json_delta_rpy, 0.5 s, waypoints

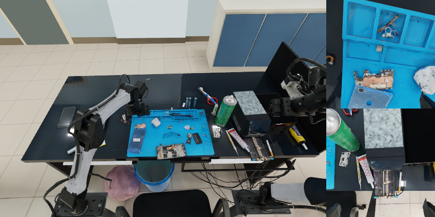R 275 -445 309, 49 -2 -87, 1 -100 2, 92. L 432 167 70, 13 -5 -99, 18 -98 7, 88. Camera -126 17 821, 64 1 -77, -1 -100 -2

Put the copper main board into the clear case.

{"right": {"position": {"x": 0.1, "y": 0.1, "z": 0.2}, "rotation": {"roll": 0.0, "pitch": -0.1, "yaw": 0.0}}, "left": {"position": {"x": -5.7, "y": -2.4, "z": -24.7}, "rotation": {"roll": 0.4, "pitch": 3.9, "yaw": 0.1}, "grip": 0.97}}
